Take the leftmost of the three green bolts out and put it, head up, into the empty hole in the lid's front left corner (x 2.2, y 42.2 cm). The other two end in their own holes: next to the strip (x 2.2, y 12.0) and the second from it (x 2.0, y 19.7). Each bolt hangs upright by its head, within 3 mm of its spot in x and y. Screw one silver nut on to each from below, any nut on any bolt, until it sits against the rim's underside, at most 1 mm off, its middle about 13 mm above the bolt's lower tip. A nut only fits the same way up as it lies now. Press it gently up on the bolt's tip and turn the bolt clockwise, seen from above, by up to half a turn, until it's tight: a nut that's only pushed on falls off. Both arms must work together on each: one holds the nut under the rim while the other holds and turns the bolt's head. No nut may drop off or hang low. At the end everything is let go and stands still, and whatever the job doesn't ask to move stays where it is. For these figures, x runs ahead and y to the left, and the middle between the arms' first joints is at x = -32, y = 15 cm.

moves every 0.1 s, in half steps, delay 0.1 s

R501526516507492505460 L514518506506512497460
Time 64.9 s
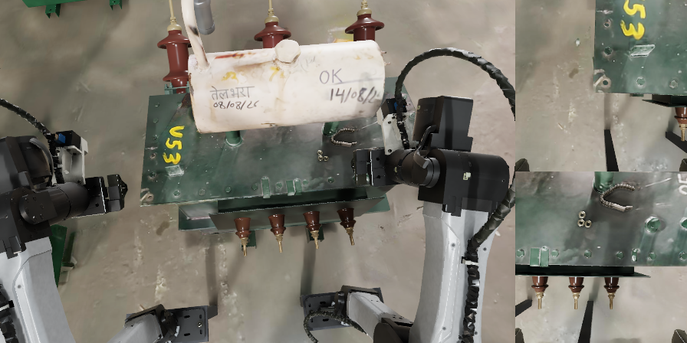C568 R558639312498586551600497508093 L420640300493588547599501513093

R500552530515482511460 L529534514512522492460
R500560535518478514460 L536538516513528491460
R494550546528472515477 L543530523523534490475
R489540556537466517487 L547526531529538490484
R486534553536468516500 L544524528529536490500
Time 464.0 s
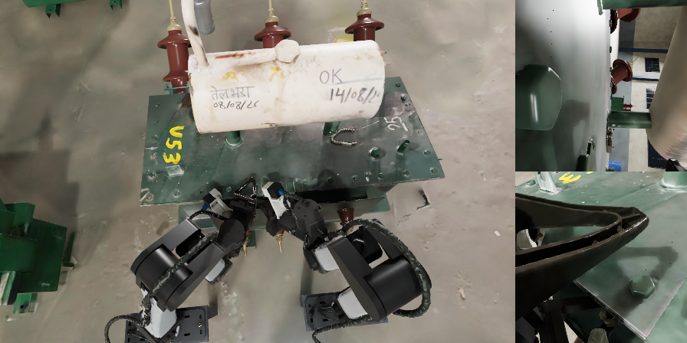C568 R494702311426534557566524571000 L491696323528519594506402518077

R492498485497492503500 L500472503510498493500
R493496490500494503500 L500472503510498493500
R493496493500494503500 L500472503510500493500
R493498493500494503500 L500472503510500493500
R493498493500494503500 L500472503510500493500
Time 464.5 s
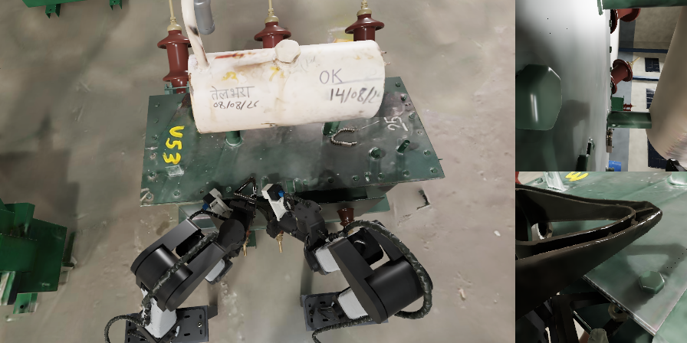C568 R494702310424534556564525572000 L491696323528519594506402518077

R493498493 L500472503510500493500
R493498493 L500472503510500493500
R493498493 L503472503510500493500
R495498494 L503472503510500493500
R496498496 L503472503510500493500
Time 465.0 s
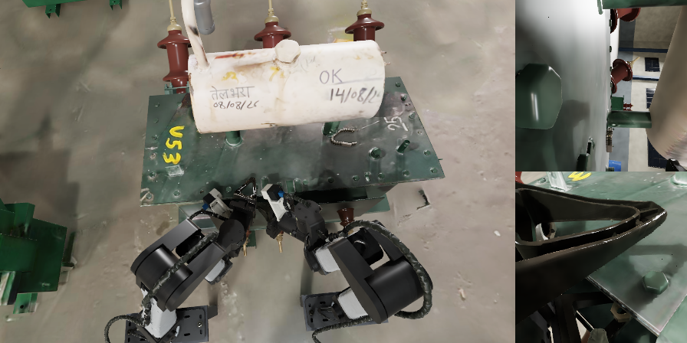C568 R494702309424534555564526573000 L491696323528519594506402518076

R497498497 L501472504509500492500
R497498497 L503472503510500493500
L503474503510500493500
L503472503510500493500
L501472504510500493500
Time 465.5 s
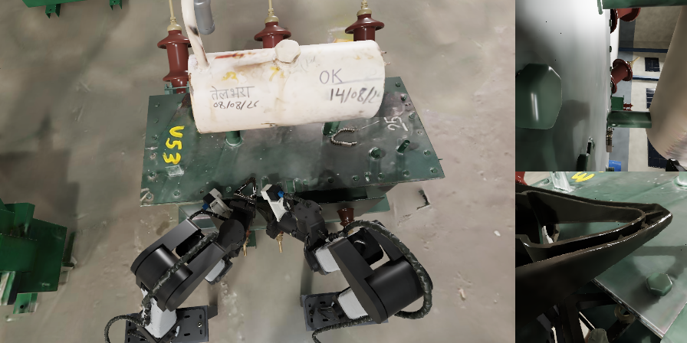C568 R493702309423533554563526574000 L491696323528519594506402518076

R494504503 L500480503509498495500
R490508507 L499486501506498497500
R487510512 L497492500504498499500
R485508513 L496494501
R485502519 L494494503
R486502521 L496494501
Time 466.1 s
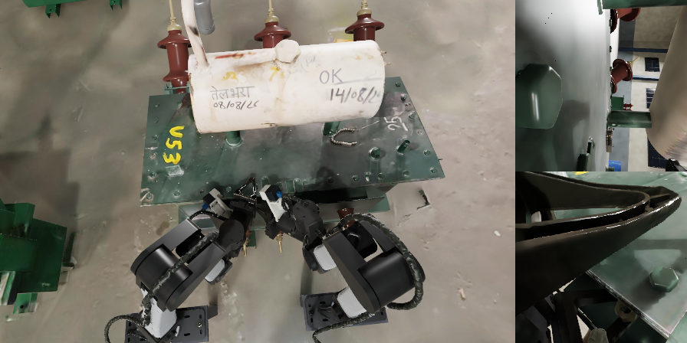C568 R492704309422534553562527574000 L491696323528519594506402518076

R488506519 L496494501
R489502515 L496494501
R491500514 L496494501
R492500510 L496494501
R492500510 L499494501
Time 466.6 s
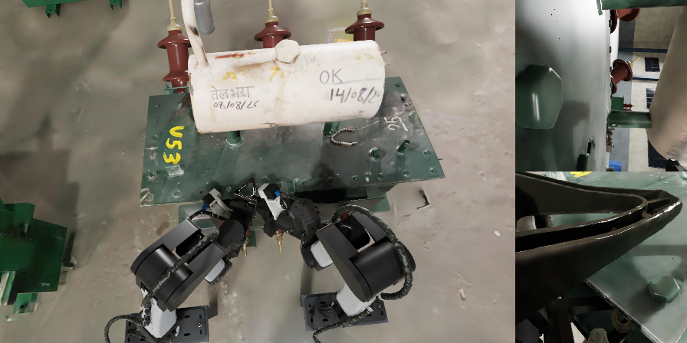C568 R491705310422533553562526574000 L491696323528519594506402518076

R494502508 L497494503
R495500510 L497494503
R495502510 L497494503
R495502510 L499494501
R495502510 L499494501
R495502510 L499494501
R495502510 L497494503
R497502508 L497494503
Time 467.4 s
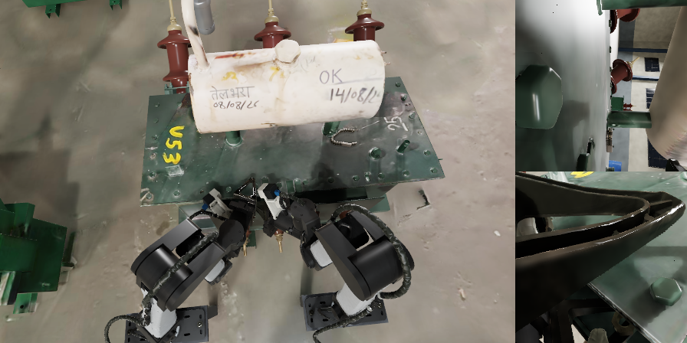C568 R491705311422533553561526574000 L491696323528519594506402518076

R498500504 L497494503
L499494501
L499494501
L499494501
L497494503
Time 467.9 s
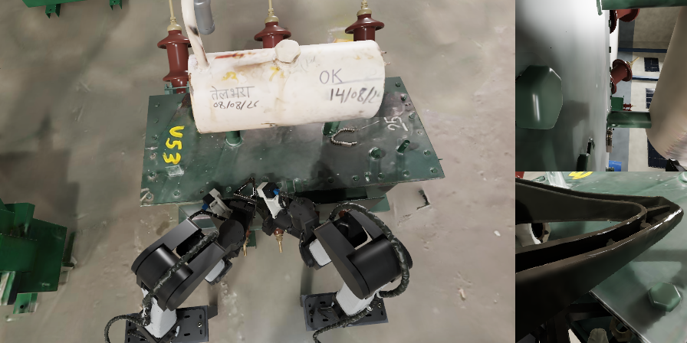C568 R490705311422533554562526574000 L491696323528519594506402518076

L497494503
L497494503
L499494501
L499494501
L499494501
L497494503
L497494503
L497494503
R501500504 L499496501501500499500
R502500509 L497498500
R505500512 L499502499500500500500
R505500512 L499504499499500501500
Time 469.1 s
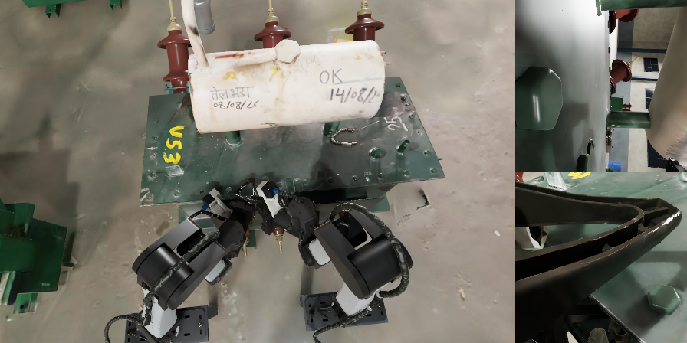C568 R490705312422533554562526574000 L491696323528518594506402517076

R507498510 L497508497
R507498510 L497512497496500504500
R507498510 L499510496
R508496515 L497512497
R509496516 L497512497
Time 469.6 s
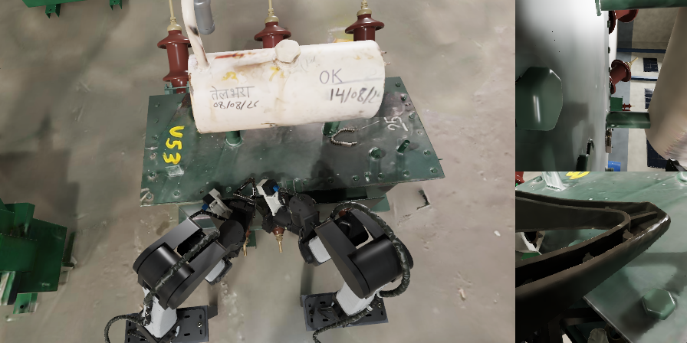C568 R490705313422534552562528574000 L491696323528518594506402517076

R509496519 L497512497
R509496519 L499512496
R509496519504504499500 L497512497
R511496517506504497500 L497508497
R511496517506506497500 L499506499497500503500
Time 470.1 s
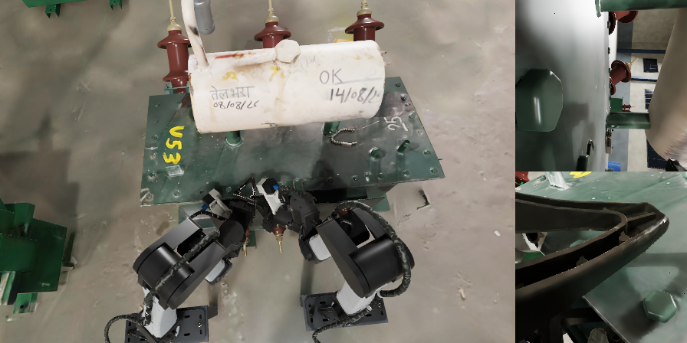C568 R490705313420534550560529575000 L491696323528518594506402517076

R511496517506506497500 L500506497
R511496517506506497500 L500506497
R511496517506506497500 L499506499
R511496517506506497500 L499506499
R511496517506506497500 L499506499
R511496517506506497500 L500506497
R511496517506506497500 L499506499
R512496516504506499500 L499506499
